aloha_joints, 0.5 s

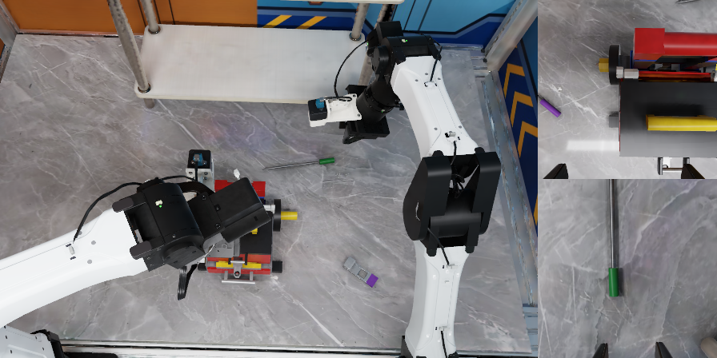R joints 7 131 122 -78 -17 -92, 448 -200 95, 1 30 -95, 99 16 6, 31. L joints -62 92 87 -74 -21 -60, 205 50 189, 40 0 -91, 0 -100 0, 73. Camera -43 -40 890, 43 -1 -90, 2 -100 2
[-1.078, 1.597, 1.524, -1.292, -0.366, -1.044, 0.76, 0.120, 2.288, 2.137, -1.359, -0.301, -1.614, 0.33]

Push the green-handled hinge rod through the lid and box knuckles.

[-1.078, 1.597, 1.524, -1.292, -0.366, -1.044, 0.77, 0.124, 2.306, 2.088, -1.362, -0.317, -1.622, 0.34]
